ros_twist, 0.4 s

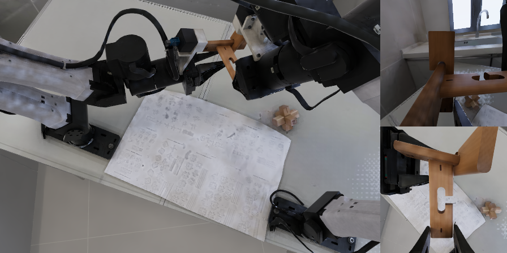R 150 -47 274, 22 40 -89, 71 -69 -13, 27. L 213 18 233, 62 -78 2, -78 -62 -11, 27. Camera -136 -52 715, 35 14 -93, 37 -93 0

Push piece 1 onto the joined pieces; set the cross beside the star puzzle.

right_twist: {linear: {x: -0.002, y: 0.012, z: 0.003}, angular: {x: 0.01, y: 0.04, z: -0.18}}
right_gripper: {position: 0.000}
left_twist: {linear: {x: -0.001, y: 0.000, z: -0.001}, angular: {x: 0.00, y: 0.00, z: 0.00}}
left_gripper: {position: 0.000}
